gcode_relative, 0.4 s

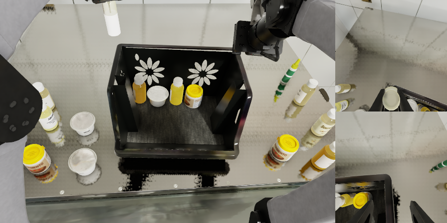R 403 -276 217, 67 -13 -73, -19 -98 0, 52. L 481 58 314, 73 13 -66, 22 -97 4, 19. Camera -74 3 556, 63 -12 -76, -12 -99 5

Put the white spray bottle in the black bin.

T1 G91 G1 X-4.8 Y-56.9 Z-7.4 A0.3 B0.5 C-4.9 S58.9
T2 G91 G1 X-37.6 Y-38.9 Z-10.8 A0.2 B-0.5 C4.5 S0.0
